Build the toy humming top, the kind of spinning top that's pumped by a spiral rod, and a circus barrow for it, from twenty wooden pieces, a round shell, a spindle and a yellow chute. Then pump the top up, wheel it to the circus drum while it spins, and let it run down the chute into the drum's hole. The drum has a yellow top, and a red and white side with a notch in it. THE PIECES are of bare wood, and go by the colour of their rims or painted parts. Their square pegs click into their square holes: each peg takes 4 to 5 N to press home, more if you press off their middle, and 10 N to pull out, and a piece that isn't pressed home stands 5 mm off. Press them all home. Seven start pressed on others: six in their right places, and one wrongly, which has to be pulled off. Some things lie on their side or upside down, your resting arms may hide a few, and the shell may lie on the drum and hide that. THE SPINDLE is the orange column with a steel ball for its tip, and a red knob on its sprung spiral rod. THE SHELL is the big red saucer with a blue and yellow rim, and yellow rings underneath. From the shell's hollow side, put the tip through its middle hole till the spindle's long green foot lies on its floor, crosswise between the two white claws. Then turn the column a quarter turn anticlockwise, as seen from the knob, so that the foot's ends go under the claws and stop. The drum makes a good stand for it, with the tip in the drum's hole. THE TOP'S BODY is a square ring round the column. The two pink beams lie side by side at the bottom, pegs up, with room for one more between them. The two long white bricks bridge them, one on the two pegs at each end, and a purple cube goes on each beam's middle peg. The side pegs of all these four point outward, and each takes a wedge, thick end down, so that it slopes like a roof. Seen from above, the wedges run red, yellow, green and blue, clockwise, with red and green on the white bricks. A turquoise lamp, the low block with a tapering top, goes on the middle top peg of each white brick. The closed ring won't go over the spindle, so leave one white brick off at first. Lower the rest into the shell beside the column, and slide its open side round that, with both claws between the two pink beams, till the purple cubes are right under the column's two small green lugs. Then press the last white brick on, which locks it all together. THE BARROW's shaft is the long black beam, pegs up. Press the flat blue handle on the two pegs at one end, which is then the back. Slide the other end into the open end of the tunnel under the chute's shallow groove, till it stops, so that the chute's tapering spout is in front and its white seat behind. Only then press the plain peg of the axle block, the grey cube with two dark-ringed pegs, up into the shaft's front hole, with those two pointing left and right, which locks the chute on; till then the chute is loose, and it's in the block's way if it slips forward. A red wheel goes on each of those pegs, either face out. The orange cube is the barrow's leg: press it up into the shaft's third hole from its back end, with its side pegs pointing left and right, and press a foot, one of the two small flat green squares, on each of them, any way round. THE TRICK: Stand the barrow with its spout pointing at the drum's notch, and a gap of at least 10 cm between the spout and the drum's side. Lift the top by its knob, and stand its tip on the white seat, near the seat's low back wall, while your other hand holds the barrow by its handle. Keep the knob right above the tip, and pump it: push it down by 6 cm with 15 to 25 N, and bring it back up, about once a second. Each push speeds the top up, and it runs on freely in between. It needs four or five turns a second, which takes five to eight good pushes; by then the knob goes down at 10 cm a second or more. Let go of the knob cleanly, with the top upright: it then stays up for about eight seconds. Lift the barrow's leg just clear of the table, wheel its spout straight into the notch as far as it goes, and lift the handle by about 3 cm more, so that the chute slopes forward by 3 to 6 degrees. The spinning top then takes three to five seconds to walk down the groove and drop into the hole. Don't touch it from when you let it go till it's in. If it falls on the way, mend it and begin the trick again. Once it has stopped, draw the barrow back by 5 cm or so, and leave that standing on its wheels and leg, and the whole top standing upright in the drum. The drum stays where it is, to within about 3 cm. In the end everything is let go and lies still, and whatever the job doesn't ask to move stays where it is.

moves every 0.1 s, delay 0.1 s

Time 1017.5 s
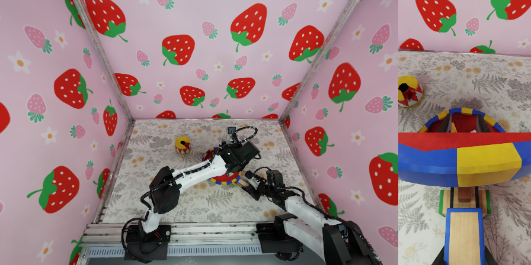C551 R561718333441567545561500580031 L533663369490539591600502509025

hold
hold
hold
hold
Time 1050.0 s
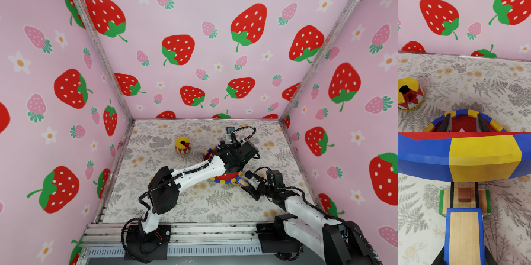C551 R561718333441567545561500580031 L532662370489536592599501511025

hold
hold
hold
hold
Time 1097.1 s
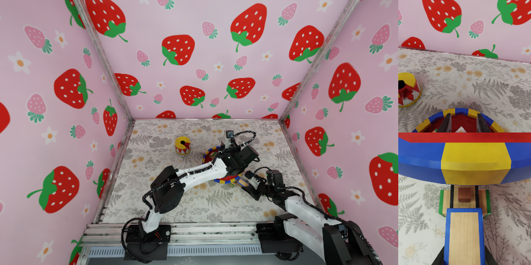C551 R562718333441567545561500580031 L533667370487535593599498514025

L496532495490496508490
L495557499501495511490
L490569498506496513490
L490576498507499513490
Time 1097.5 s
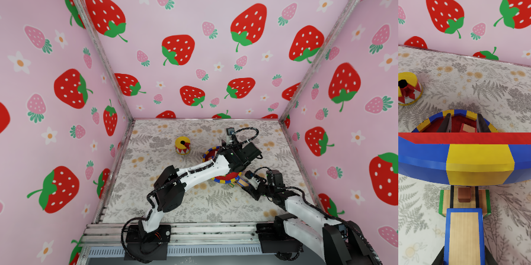C551 R562718333441567545561500580031 L532665371481529594597493522025

L495570496499503514490
L497543495486509512490
L499515494475514509490
L502487490478516507490
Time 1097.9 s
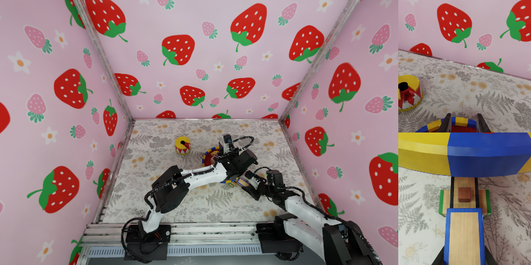C551 R562718333441567545561500580031 L531673371481527594598496520025

L503458486486515502490
L498479486485506503490
L495506488481499505490
L495533495491495508490
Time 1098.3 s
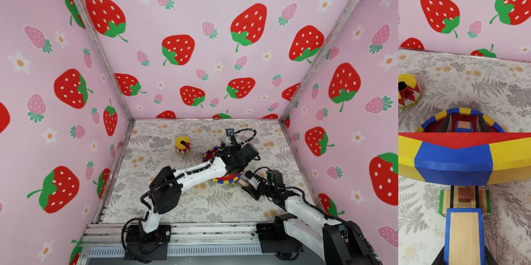C551 R562718333441567545561500580031 L533663370488537592599497514025

L494559499500495512490
L490570498506496513490
L490577497507499513490
L495570495499503514490
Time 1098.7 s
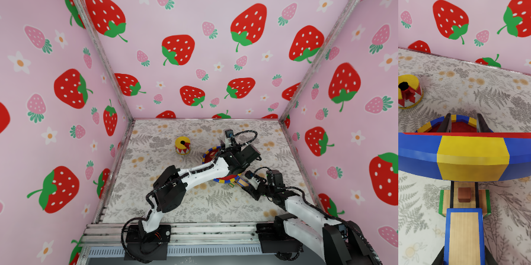C551 R562718333441567545561500580031 L531666371478524595596490525025

L498543495486509511490
L500515495475514509490
L502486490478516507490
L503457486486515503490
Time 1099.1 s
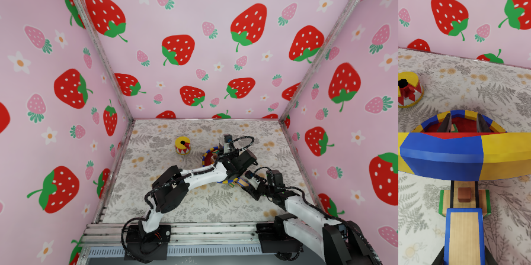C551 R562718333441567545561500580031 L531672371483530594598497519025

L498479486485506503490
L496507488481499505490
L495535495490496508490
L494560498500495512490
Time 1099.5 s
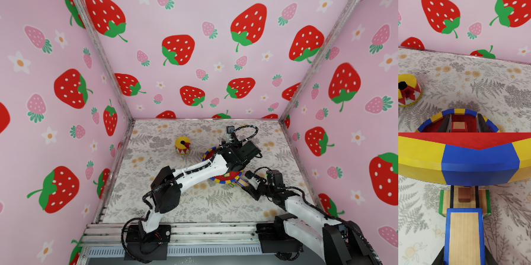C551 R562718333441567545561500580031 L534663370487539591599496516025

L489570498506497513490
L490576497507499513490
L495570496499503513490
L499542495486508511490
